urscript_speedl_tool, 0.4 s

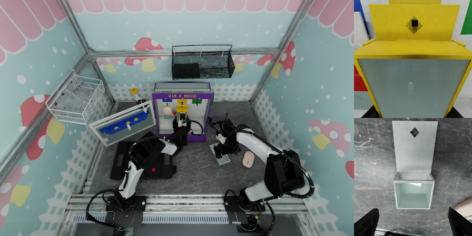R 273 803 367, -1 100 -1, 95 1 30, 92. L 26 745 592, 0 4 100, 100 2 0, 66. Camera 881, 0 78 62, 100 1 0

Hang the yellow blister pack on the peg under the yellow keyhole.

speedl(in_tool([0.000, 0.000, 0.000, 0.00, 0.00, 0.00]), a=5) # right
rq_move(1) # right
speedl(in_tool([-0.001, 0.002, 0.004, 0.00, 0.00, 0.00]), a=5) # left
rq_move(118) # left
